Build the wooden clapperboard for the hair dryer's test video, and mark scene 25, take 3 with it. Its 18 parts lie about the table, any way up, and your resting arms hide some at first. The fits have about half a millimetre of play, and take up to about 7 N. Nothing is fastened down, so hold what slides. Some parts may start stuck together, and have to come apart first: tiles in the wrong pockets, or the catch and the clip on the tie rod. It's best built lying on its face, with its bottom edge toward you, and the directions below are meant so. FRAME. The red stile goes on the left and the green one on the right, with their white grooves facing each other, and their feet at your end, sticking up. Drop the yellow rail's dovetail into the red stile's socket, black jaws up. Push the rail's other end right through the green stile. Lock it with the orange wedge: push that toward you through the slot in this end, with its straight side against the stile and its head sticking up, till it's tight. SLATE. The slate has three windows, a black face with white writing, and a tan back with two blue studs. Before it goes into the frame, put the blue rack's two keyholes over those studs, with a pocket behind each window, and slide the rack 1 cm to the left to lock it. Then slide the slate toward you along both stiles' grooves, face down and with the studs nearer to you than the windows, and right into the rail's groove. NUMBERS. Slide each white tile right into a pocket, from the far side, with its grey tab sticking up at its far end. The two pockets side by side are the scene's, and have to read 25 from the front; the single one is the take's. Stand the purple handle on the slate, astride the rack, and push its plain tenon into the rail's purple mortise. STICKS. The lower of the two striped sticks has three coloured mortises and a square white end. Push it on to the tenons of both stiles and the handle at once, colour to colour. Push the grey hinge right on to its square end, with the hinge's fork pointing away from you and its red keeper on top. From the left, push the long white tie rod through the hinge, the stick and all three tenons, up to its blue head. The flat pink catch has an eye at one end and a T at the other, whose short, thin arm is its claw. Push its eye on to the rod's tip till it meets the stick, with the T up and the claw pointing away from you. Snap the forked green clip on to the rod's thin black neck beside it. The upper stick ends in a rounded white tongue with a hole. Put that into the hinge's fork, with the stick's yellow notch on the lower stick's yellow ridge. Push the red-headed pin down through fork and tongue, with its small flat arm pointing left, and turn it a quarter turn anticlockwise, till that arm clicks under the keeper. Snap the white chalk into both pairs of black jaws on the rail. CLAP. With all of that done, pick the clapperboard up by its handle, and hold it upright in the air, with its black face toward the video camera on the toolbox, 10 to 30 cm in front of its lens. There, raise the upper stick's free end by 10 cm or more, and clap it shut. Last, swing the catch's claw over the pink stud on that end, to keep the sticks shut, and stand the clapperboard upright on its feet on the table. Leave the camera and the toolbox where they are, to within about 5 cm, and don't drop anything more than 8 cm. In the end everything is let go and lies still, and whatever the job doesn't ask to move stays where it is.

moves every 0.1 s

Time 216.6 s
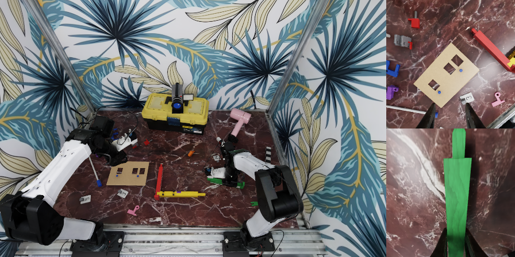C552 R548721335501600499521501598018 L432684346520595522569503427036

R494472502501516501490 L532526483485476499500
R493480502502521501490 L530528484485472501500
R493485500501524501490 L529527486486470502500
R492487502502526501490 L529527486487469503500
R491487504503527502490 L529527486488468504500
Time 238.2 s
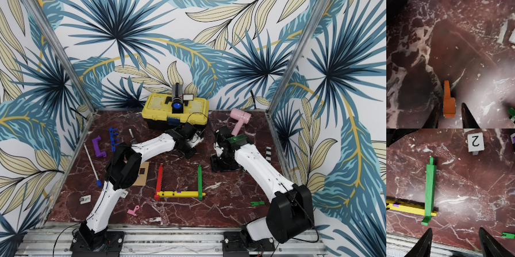C552 R534692337488599510598511515055 L505721376530592525564500423019

L503497503501500499480
L503497502500500499494
L503497502500500499495
L502497502500500499495
L500498500
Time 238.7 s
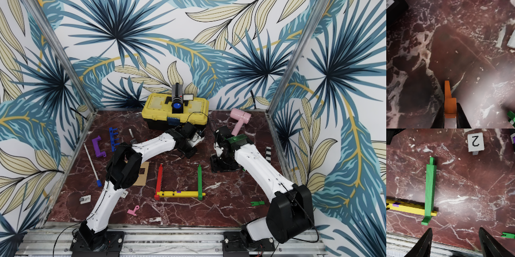C552 R534692337488599510598511515055 L506720377532591526564500423013

hold
hold
hold
R497498499503493499476 L499485498
R494497499507486497476 L499471497498498500490
R493496498510481496487 L498465491492494497490
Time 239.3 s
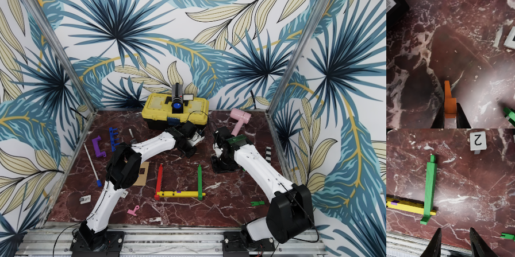C552 R534693336488599510597510521032 L506717377531592525564499423013

R491492499513476496500 L498465485486490494490
R492488501515475495500 L494473477481487492490
R492487503517474495500 L493476473478485492490
R491488503517474494500 L493475473477484491490
R492489502517474494500 L496470474478484491490
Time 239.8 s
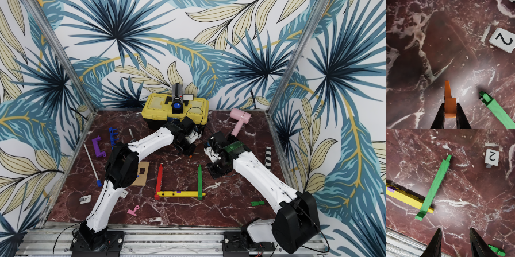C552 R530691334489597519587501549032 L504714370535593508574478437013

R491488503517475494500 L498466475479484490490
R491488504517475494500 L498464476479483491490
R491488504517475493500 L497464475478483491490
R491488504517475493500 L497464476478483492490
R490487504518475493500 L496465476478483492490
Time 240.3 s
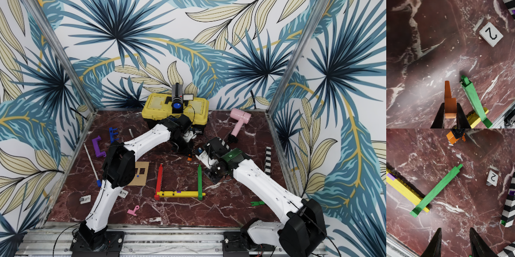C552 R527690333488595530568486572032 L503709363542590490582458461013

R490486504518476494500 L497465476478483493490
R489486504519476493500 L497465475477483493490
R489486504519476493500 L496466474477483494490
R488486504519476493500 L495467474476484495490
R489485505519477493500 L494469474475484496490
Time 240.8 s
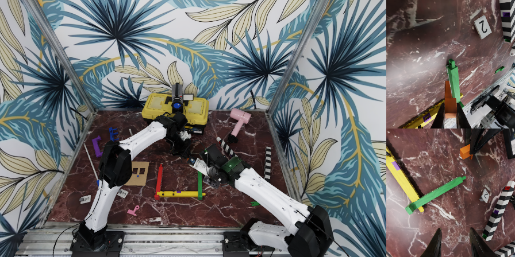C552 R523689332485590541542468585032 L502702357550583477584446491013

R488484505519477493500 L493472473474484497490
R488484505520477493500 L493473472474484497490
R487484504520477493500 L493472471474484497490
R487484504520478493500 L493471472474485498490
R486483504521478493500 L494471473473485498490
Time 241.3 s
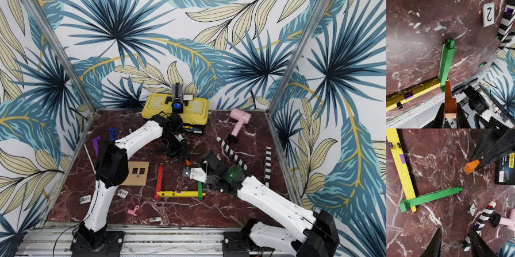C552 R519687331480584551512451586032 L500697351558574465582446522013

R486483504521479492500 L494472474473485498490
R485482504521479492500 L492473472472485499490
R485481504522480492500 L492472473472485499490
R485481504522480493500 L493471474472486499490
R486481503522481493500 L493471474472486499490
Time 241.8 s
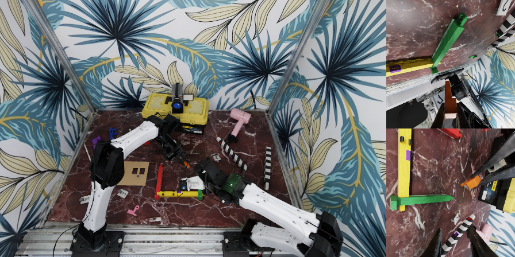C552 R514686330474576560483436575032 L498693345565561456575457550013

R485480503523481493500 L495476479478490499490
R484479502523481493500 L496479483485493499490
R484479502523482492500 L498482488491496499490
R484478502524483493500 L497484489494498499490
R484477502524484493500 L497485490496498499490
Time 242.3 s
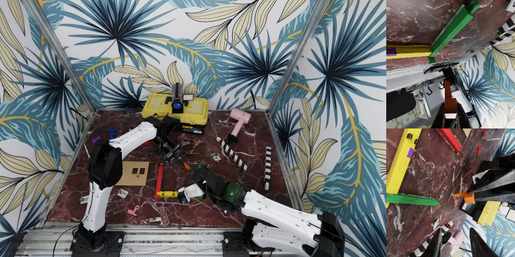C552 R509684328467566567457426552032 L498690342568556453571464560013

R484477501525484493500 L496486490496499499490
R482479506524485493500 L497487491497499499490
R481481509522487494500 L498492495
R484483510518491497500 L498498497
R486486511513495500500 L499502498
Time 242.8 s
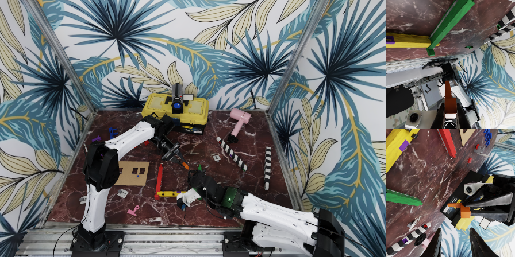C552 R504682329461557573441424528032 L497686340570553452570464562013

R489488511509498502500 L499503499
R491490511507499503500 L500502500
R492491511506500503500
R493492511505500504500
R493493511504500504500
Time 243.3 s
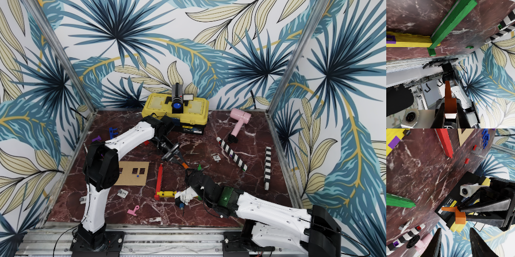C552 R501683331460554574440424523032 L497687340569553452570465562013

R494492509504500504500
R494491506503499504500
R495490504503499504500
R496491503503500504500
R496491503503500503500
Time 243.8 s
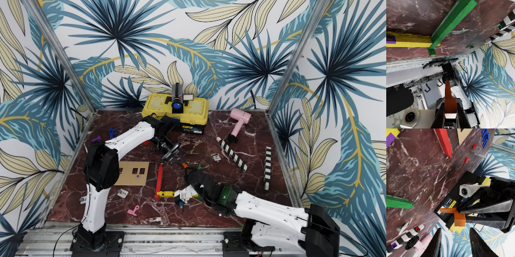C552 R501683333460553574440423523032 L497687340569553452570465562013

R496491503503500503500
R497492502503500503500
R498494502
R499496501
R501498501
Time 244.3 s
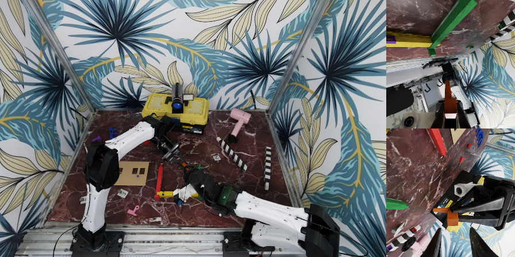C552 R500681333458550575443421521032 L497687340569553452570465562013

hold
hold
hold
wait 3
R499502504
R497505507
